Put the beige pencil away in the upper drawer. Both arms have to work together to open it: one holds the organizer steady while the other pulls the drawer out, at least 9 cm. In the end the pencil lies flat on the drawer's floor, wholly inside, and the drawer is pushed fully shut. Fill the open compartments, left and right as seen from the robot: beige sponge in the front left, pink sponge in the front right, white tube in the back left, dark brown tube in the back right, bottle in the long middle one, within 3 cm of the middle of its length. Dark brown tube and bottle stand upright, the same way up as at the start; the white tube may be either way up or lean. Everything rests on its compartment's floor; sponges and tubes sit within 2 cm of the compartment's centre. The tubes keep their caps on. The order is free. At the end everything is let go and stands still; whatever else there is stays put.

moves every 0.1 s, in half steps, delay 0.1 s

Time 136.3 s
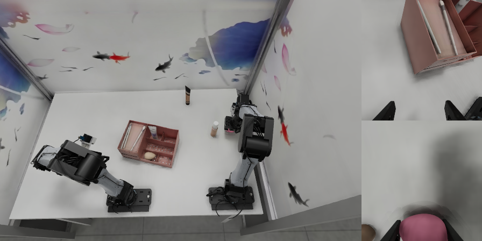C559 R560743385489598517598513489050 L407720339560564547579461452060

R499398498
R498370494
R498352488
R494346483
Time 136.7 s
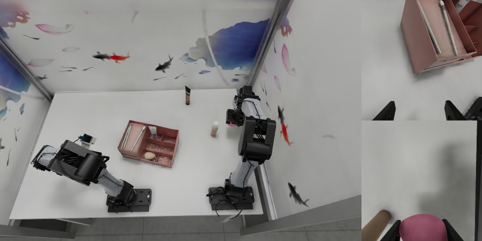C559 R560729388489598518598513489050 L407720339560564547579461452060

R491348476
R466362459492500501500
R443374444489502500500
R421412429487502500500
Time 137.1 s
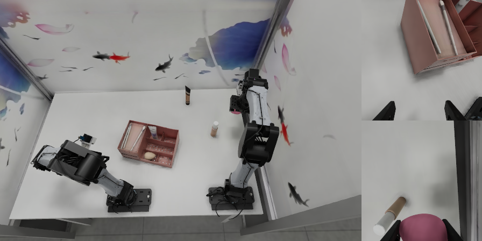C559 R559705390489597521598514489050 L407720339560564547579461452060

R416444422489504498500
R422466422490506495500
R451480443493508494500
R454492449493510494500
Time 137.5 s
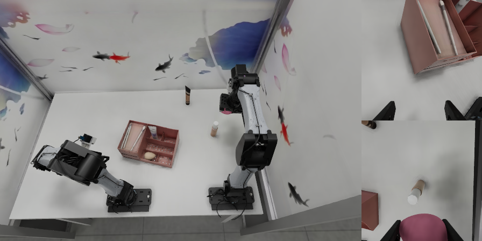C559 R544695382487598517598515490050 L407720339560564547579461452060

R448498451495510493500
R434500448495508491500
R450496457499506492500
R453494460500510494500
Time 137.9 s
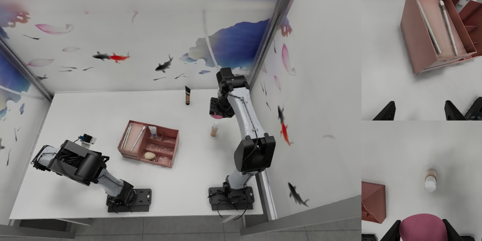C559 R533695376488598513599513489050 L407720339560564547579461452060

R453496458499512492500
R438496453499510492500
R453496460502508493500
R458496462502510493500
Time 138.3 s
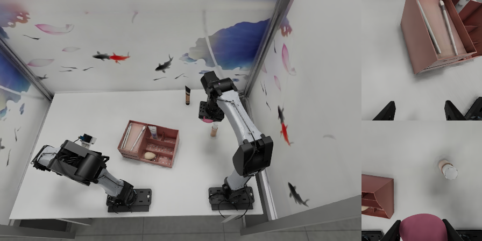C559 R522695370490599511599511488050 L407720339560564547579461452060

R456496461502512493500
R441496456501510491500
R455494465502508493500
R457500471502510493500
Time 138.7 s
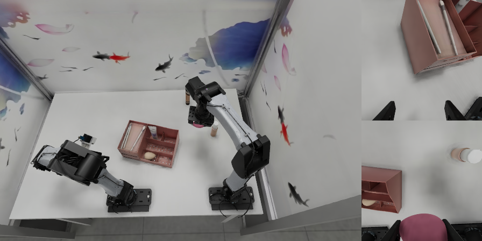C559 R512695364491599509599510486050 L407720339560564547579461452060

R451504477504512492500
R435510473503510490500
R448510481504508492500
R455518482504510494500
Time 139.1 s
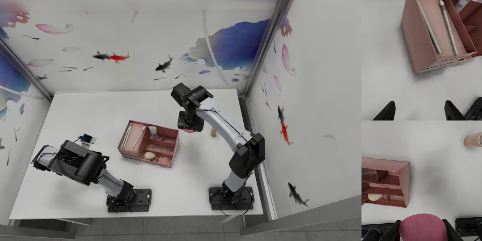C559 R502696359493599508599508485050 L407720339560564547579461452060

R455524482506512493500
R443534478508510493500
R453532483506506493500
R460544485508508493500
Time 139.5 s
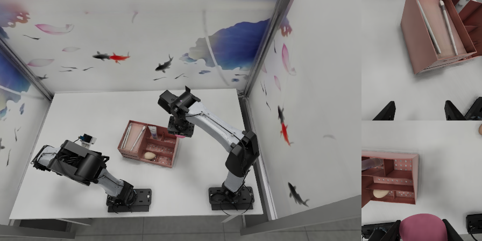C559 R493699354494600507598507483050 L407720339560564547579461452060

R464554483509508495500
R458566479511508494500
R465552485509506495500
R461552493511506496500
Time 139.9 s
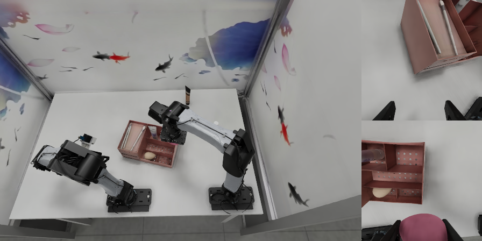C559 R486707349496600507598505481050 L407720339560564547579461452060

R459556494512506498500
R457566486511506496500
R464558490509504495500
R469548497511506496500
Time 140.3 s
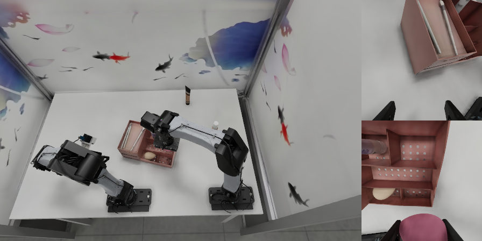C559 R479715346497600508598505480050 L407720339560564547579461452060

R475540501512506498500
R480538497511504496500
R483536495509502497500
R489532498509502495500
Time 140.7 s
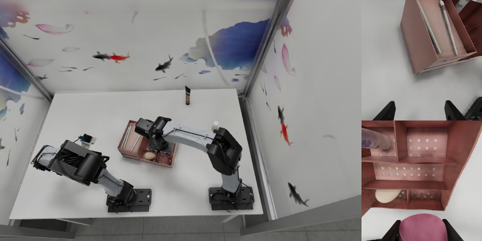C559 R473721344496599509597506478050 L407720339560564547579461452060

R493528498509502495500
R496524500509502495500
R497522499509500495500
R499524498508500493500
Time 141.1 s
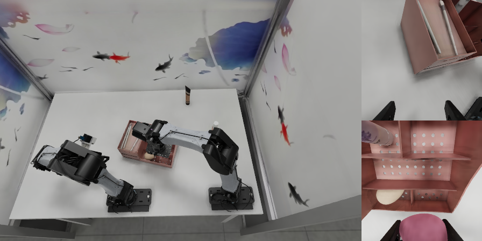C559 R471724343496599510597506477050 L407720339560564547579461452060

R499524498508500493500
R504522499508500493500
R507516502508500493500
R510512503508500493500
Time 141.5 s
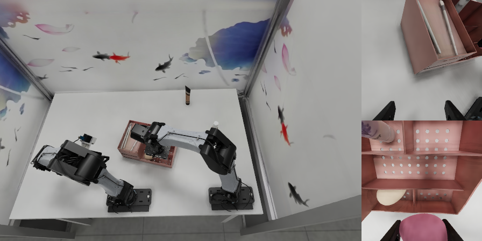C559 R469726343496599510597506477050 L407720339560564547579461452060

R511510502508500493500
R511510502508500493500
R511510502508498493500
R510508503506498493500
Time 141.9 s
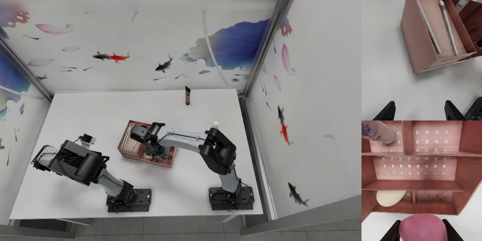C559 R469726343497599511597506477050 L407720339560564547579461452060

R505506502
R503502503
hold
hold
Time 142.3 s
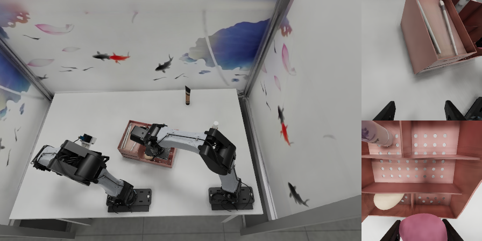C559 R470727343498599514597505477050 L407720339560564547579461452060

hold
hold
R506520498
R511534496
R511532496
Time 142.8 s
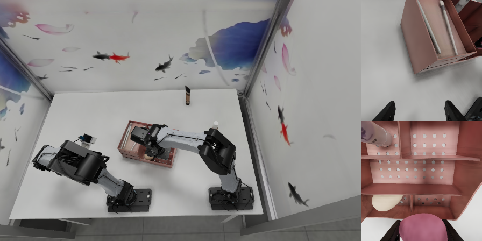C559 R471729343499599514597504477050 L407720339560564547579461452060

R502526499
R495520504503500508500
R495518504502500506500
R495516504
